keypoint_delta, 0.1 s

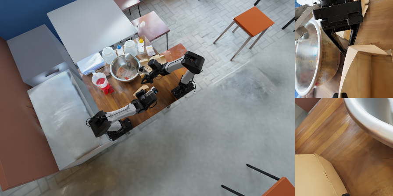R -38 1051 466, -75 51 -42, -7 57 82, 0. L -35 977 370, -8 55 83, 48 75 -45, 5. Camera 1128, 0 95 30, 100 0 0

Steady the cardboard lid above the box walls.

R500500500 L501500502491484510497490504
